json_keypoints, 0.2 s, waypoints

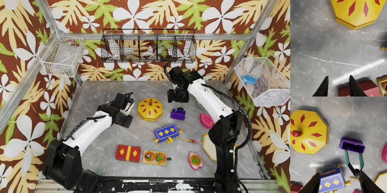R 409 -110 187, 24 4 -97, 4 -100 -4, 61. L 312 165 134, 36 -17 -92, -42 -91 0, 34. Camera -117 59 888, 63 0 -78, 0 -100 0
{"right": {"points": [381.1, -115.2, 303.1, 408.0, -69.3, 188.2, 411.0, -150.3, 185.1]}, "left": {"points": [268.4, 185.7, 243.7, 300.5, 140.8, 133.7, 323.4, 190.1, 133.8]}}

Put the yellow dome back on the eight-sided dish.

{"right": {"points": [401.4, -61.0, 277.3, 427.1, -3.4, 168.9, 457.7, -69.5, 165.6]}, "left": {"points": [267.6, 185.4, 243.4, 299.5, 141.0, 133.3, 322.4, 189.6, 133.5]}}
